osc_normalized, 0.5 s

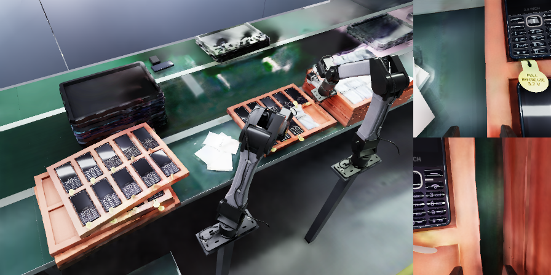R 351 -407 59, 31 -24 -92, -5 -97 23, 34. L 317 0 44, 70 9 -71, -2 -99 -15, 33. Camera -359 584 1004, 59 -31 -75, -47 -88 0

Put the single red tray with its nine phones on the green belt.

[-0.006, -0.010, -0.003, 0.002, 0.013, -0.004, 0.25, 0.004, -0.007, 0.002, -0.011, -0.008, 0.000, 0.27]
